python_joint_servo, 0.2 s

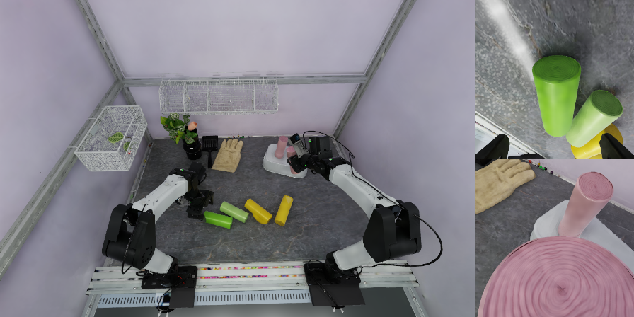R joints 10 87 66 -22 -9 -17, 421 -203 198, 68 28 -67, 47 -87 11, 43. L joints -18 88 60 -62 18 -91, 226 176 93, -9 -29 -95, 96 -29 -1, 75. Camera -118 53 870, 63 -1 -78, -2 -100 0
right.servo_j([0.176, 1.522, 1.154, -0.384, -0.151, -0.301])
right.gripper.move(0.043)
left.servo_j([-0.319, 1.528, 1.039, -1.075, 0.321, -1.596])
left.gripper.move(0.075)

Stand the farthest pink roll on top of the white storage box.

right.servo_j([0.031, 1.679, 1.074, 0.233, -0.361, -0.126])
right.gripper.move(0.000)
